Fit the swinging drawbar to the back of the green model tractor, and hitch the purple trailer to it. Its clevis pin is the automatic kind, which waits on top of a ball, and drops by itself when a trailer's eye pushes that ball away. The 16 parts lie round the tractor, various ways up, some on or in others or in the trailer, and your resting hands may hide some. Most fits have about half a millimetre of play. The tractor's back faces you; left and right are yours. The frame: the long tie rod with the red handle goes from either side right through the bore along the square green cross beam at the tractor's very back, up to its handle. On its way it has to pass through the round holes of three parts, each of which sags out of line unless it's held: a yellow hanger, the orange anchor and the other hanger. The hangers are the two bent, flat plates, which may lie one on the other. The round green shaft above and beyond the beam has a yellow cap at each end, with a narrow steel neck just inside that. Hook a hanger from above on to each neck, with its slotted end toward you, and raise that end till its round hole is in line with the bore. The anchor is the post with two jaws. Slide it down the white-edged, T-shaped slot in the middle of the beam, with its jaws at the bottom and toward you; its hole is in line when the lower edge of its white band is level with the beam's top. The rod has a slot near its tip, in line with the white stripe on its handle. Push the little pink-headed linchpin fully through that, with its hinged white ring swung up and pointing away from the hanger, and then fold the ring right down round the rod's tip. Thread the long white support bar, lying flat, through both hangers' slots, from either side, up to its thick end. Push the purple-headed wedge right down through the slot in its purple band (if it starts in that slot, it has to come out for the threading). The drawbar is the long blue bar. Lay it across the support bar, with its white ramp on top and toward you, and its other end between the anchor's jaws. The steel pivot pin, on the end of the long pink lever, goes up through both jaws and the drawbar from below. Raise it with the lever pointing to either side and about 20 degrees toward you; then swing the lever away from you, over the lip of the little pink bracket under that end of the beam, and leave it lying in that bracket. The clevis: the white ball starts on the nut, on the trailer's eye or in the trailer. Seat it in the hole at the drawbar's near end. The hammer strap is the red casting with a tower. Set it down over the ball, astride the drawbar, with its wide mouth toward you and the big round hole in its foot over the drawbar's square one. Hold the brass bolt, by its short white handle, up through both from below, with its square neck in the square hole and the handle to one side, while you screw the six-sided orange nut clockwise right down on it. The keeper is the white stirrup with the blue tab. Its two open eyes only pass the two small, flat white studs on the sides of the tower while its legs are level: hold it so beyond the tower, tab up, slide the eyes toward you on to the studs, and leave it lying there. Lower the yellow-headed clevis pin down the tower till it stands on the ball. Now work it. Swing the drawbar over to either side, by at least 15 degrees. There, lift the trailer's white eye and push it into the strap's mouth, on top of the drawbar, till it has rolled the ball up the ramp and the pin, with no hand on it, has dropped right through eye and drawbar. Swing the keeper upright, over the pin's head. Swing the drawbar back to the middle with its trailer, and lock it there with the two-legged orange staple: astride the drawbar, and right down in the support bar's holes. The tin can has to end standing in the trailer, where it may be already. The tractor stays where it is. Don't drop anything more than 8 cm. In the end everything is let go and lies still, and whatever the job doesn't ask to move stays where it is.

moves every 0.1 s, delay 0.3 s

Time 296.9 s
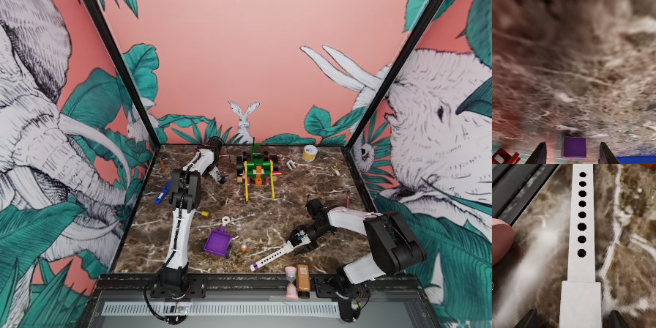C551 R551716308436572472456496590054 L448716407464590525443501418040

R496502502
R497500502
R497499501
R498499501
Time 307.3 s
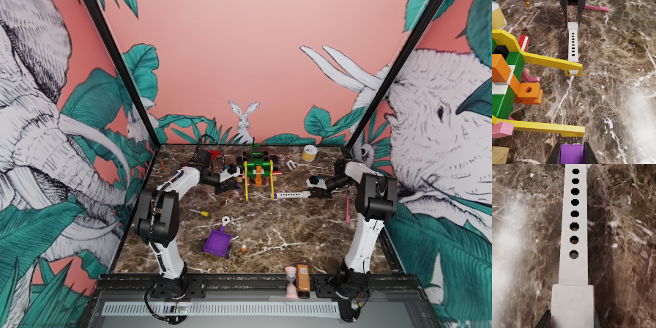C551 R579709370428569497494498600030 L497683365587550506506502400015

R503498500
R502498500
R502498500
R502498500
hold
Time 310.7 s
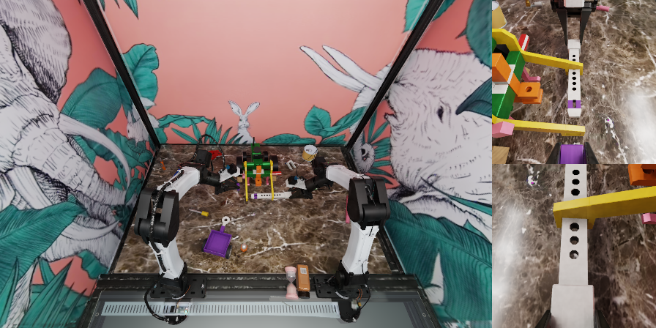C551 R555707368429571498495498600030 L497683365586550506506502400015

R497501502
R498501502
R499501502
hold
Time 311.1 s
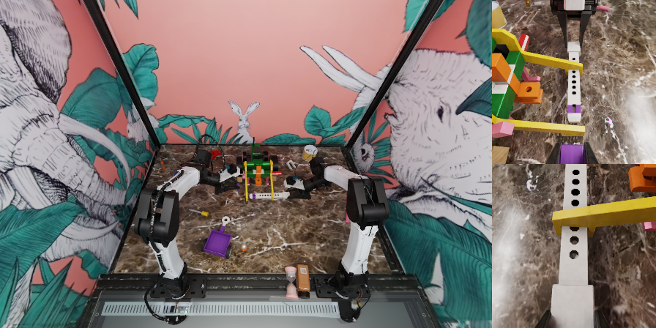C551 R553708368428570498495498600030 L497683365586550506506502400015

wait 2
R498500501500500499490
R496500501499501497490
R496499501499501497490
R498500501
R502500502
R504500502
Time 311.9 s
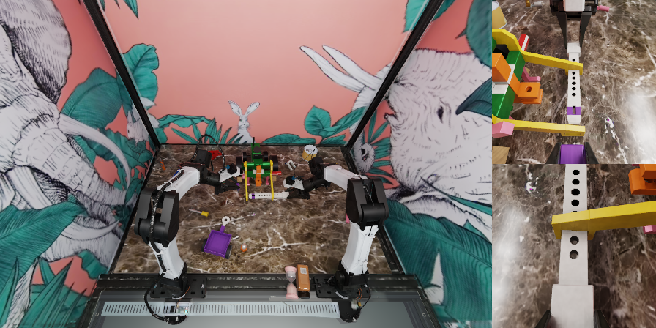C551 R552707368428570498495498600030 L497683365586550506506502400015

R505500502
R505500502
R505500502
R505500502
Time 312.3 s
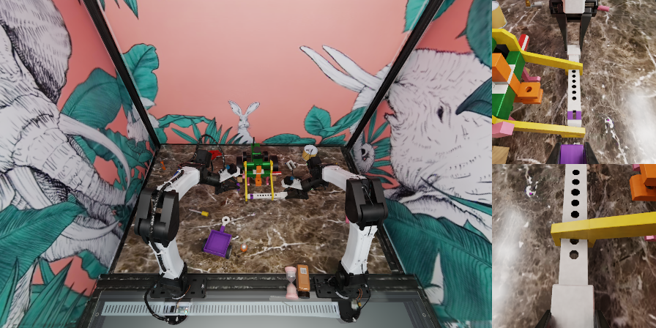C551 R551707368428570497494498600030 L497683365586550506506502400015

R505500502
R505500502
R504500502
R504500501
R503500501
R502499501
R502499501
hold
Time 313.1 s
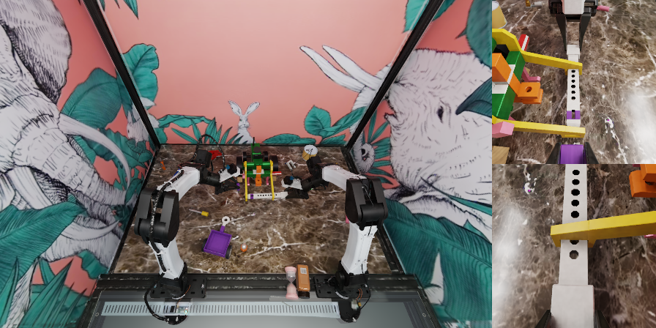C551 R551708368430571498495498600030 L497683365586550506506502400015

hold
hold
R497499500
R494499500
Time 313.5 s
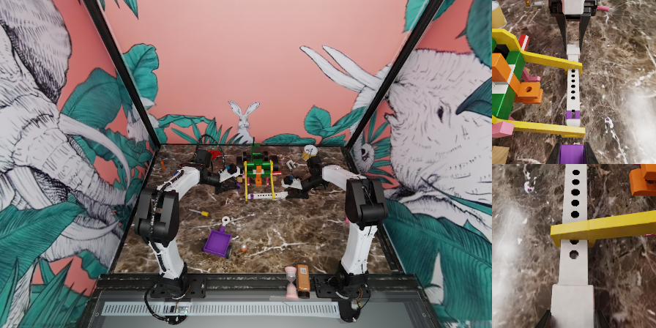C551 R552708368430571498495498600030 L497683365586550506506502400015

R492499500
R490499500
R488499501
R488499501
R491499501
R494499501
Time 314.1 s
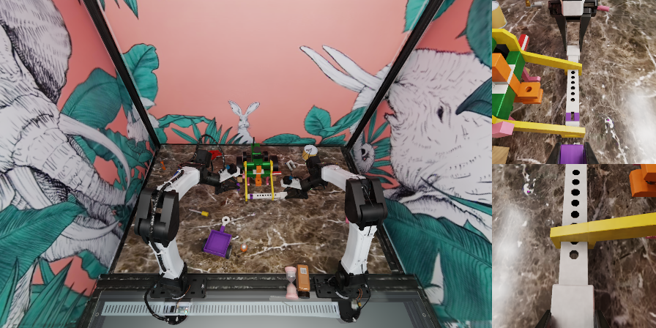C551 R550708368430572497496500600030 L497683365586550506506502400015

R496500501
R496500501
R496500501
R496500501
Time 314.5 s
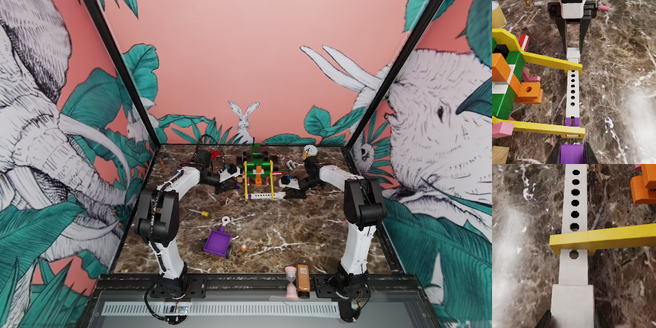C551 R549708368430572497496500600030 L497683365586550506506502400015

R497500500
hold
hold
hold
hold
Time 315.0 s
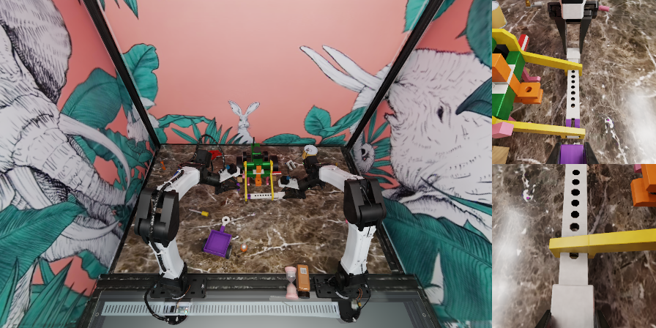C551 R548707368431572497495499600030 L497683365586550506506502400015

hold
R496500499
R492500499
R489500499
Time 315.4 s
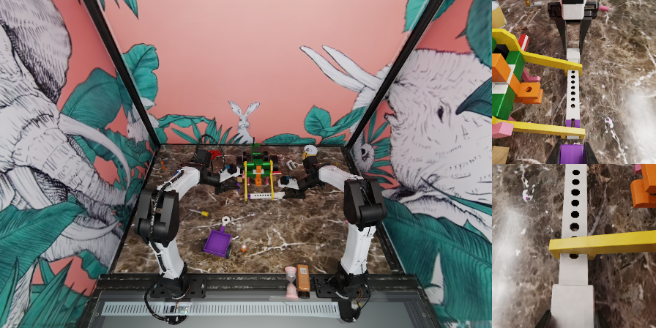C551 R548707368430572498495499600030 L497683365586550506506502400015

R491500499
R492500499
R492500499
R491500499
R491500499
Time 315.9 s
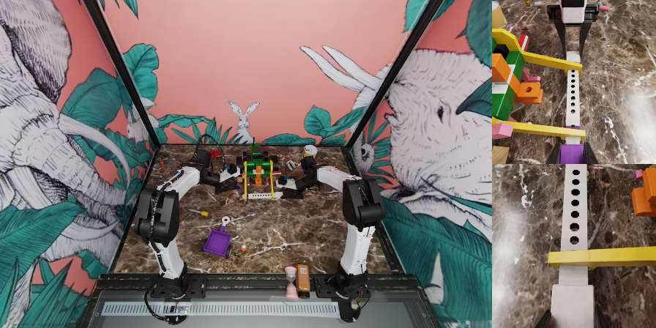C551 R545708368430572498495498600030 L497683365586550506506502400015

R494500500
R497500500
hold
hold
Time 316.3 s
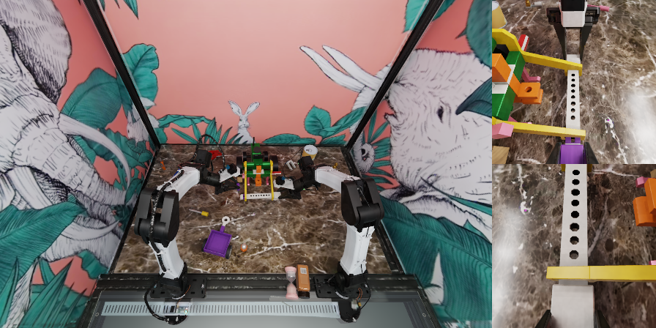C551 R542708367430572498495498600030 L497683365586550506506502400015

hold
L506504500
L511507501500500501490
L512508501
L510512501
L507513502499498502490
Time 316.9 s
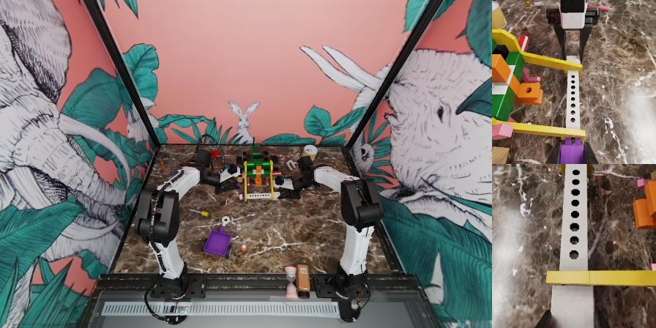C551 R542707367430572498495499600030 L498683365586550506505503400015

L505514502498498502490
L505515501498498502490
L503516500498498502490
L501516500
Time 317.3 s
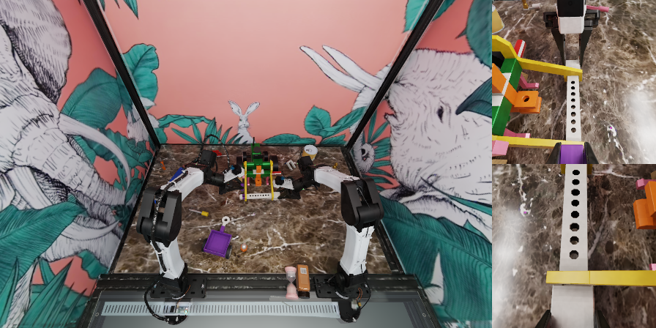C551 R542707367430572498495499600030 L502684365586550506504504400015

L500516499
L500514500
L500511499
L500508499
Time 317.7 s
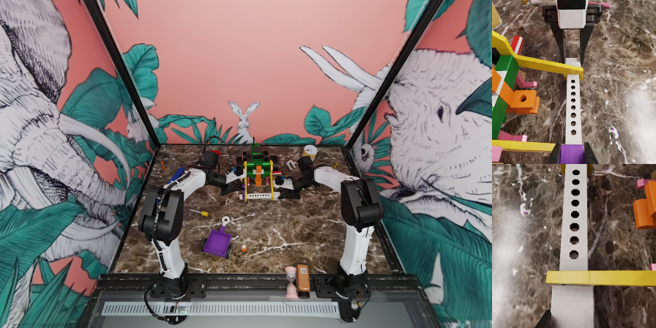C551 R542707367430572498495499600030 L503687365586551506505503400015

L499507498
L499507498
L499507498
L499506498
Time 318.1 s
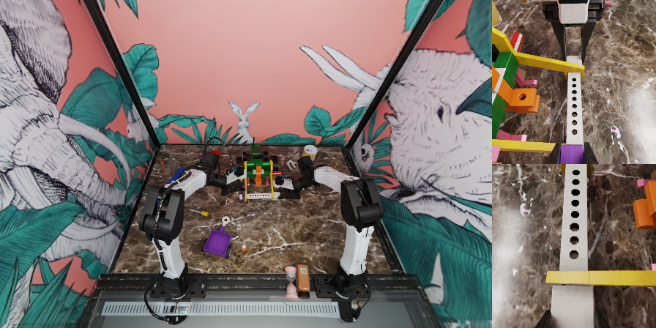C551 R542707367430572498495499600030 L504688366586551506505503400015

L499504499
L500502500
hold
hold
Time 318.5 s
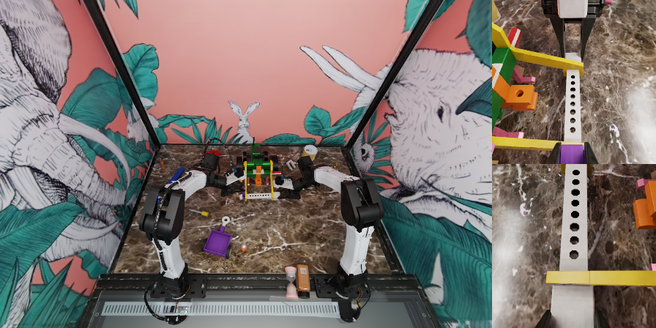C551 R542708367430572498495499600030 L503690365585552506506502400015

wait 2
L500501500
L501503501
L501504501
L502504501
L501503501
hold
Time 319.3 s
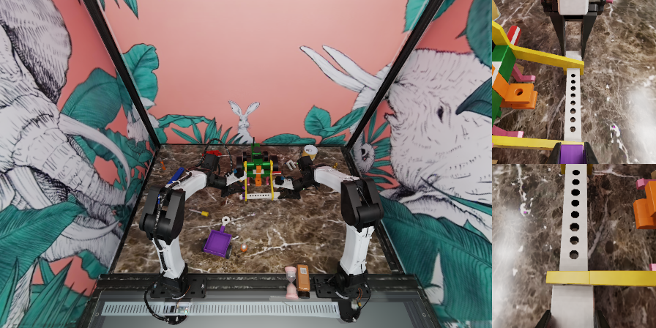C551 R542707367430572498495499600030 L503691365585552506506502400015

hold
hold
hold
L500502499
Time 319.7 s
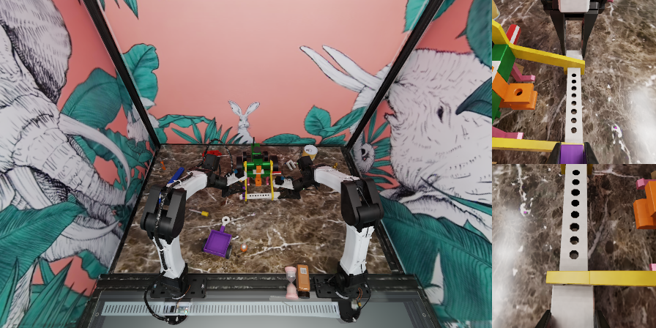C551 R542707367430572498495499600030 L504691366585552506506502400015

L500504499
L500505499
L500505500
L500503501
hold
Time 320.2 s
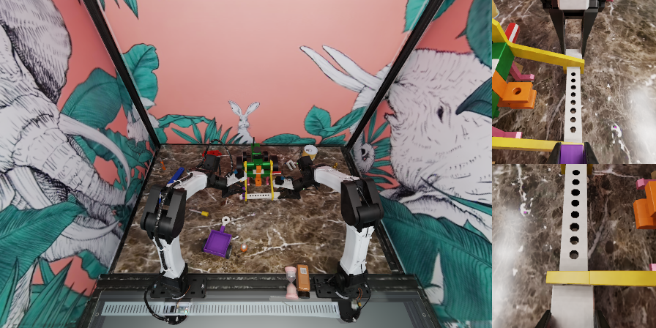C551 R542707367430572498495499600030 L504692365585552506506502400015

hold
hold
hold
L500503500
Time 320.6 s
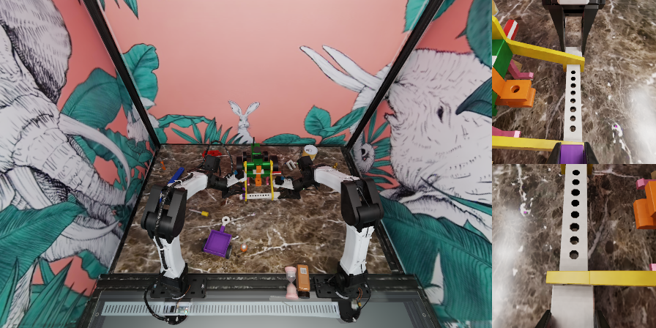C551 R542707367430572498495499600030 L504693366585552506506502400015

L500506500
L500508500
L501509500
L501508500
L501508500
L501505500
L501503500
